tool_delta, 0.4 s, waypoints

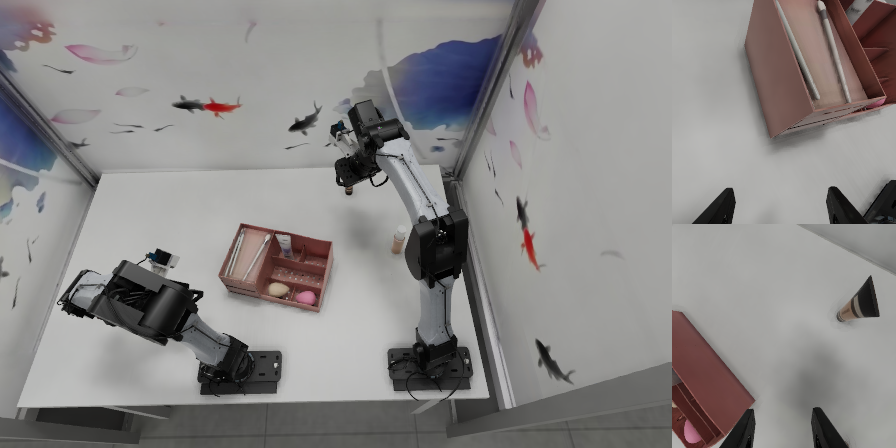R 9 773 605, -37 89 25, 82 18 55, 38. L -372 876 346, 60 64 47, 79 -38 -49, 60. Camera 990, -2 85 52, 100 2 0

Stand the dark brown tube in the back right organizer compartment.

R536565549507518464499 L500500500500500500500
